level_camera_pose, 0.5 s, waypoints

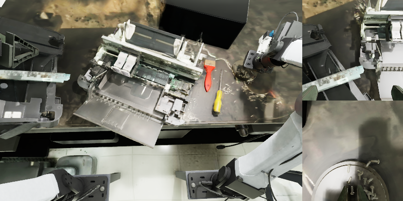R 430 518 399, 17 86 49, 95 -1 -32, 13. L -323 290 274, 25 77 58, 92 -1 -39, 92. Camera 553, 2 92 40, 100 -2 0
R608629350517586549595499468013 L419573318525577558592499461092

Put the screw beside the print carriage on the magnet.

R597613344519577561594503467012 L419572318525578558592499462092
